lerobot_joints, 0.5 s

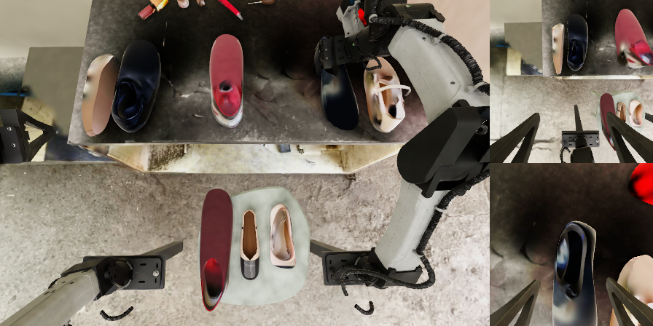R joints 3 137 123 -50 -4 -8, 572 -271 96, 45 9 -89, 20 -98 0, 93. L joints 12 76 97 -85 6 11, 267 350 314, 46 0 -89, -1 -100 0, 93. Camera 135 2 638, 23 -1 -97, -2 -100 1
{"right_j1.pos": 2.7, "right_j2.pos": 136.7, "right_j3.pos": 123.4, "right_j4.pos": -49.9, "right_j5.pos": -3.7, "right_j6.pos": -8.0, "right_grip.pos": 99, "left_j1.pos": 12.0, "left_j2.pos": 75.8, "left_j3.pos": 96.9, "left_j4.pos": -84.6, "left_j5.pos": 5.7, "left_j6.pos": 11.4, "left_grip.pos": 99}

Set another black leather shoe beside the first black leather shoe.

{"right_j1.pos": 2.6, "right_j2.pos": 137.0, "right_j3.pos": 123.9, "right_j4.pos": -48.8, "right_j5.pos": -3.5, "right_j6.pos": -6.3, "right_grip.pos": 100, "left_j1.pos": 12.0, "left_j2.pos": 75.8, "left_j3.pos": 96.9, "left_j4.pos": -84.6, "left_j5.pos": 5.7, "left_j6.pos": 11.4, "left_grip.pos": 100}
